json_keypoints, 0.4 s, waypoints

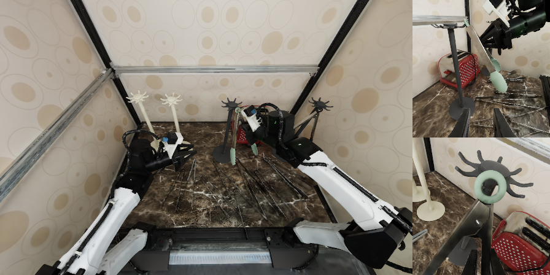R 383 -111 349, 82 42 -40, 54 -80 27, 13. L 270 114 330, 44 -89 -9, -90 -44 1, 26. Camera -54 65 795, 64 -2 -77, -1 -100 1
{"right": {"points": [285.3, -161.4, 396.6, 374.2, -98.0, 344.1, 392.2, -124.6, 353.0]}, "left": {"points": [216.7, 220.7, 341.3, 249.1, 103.4, 330.4, 290.1, 123.8, 329.9]}}

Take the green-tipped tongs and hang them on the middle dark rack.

{"right": {"points": [291.8, -158.5, 390.1, 383.8, -100.4, 338.5, 394.6, -116.3, 343.8]}, "left": {"points": [217.0, 220.9, 341.2, 249.2, 103.5, 330.2, 290.6, 124.0, 329.8]}}
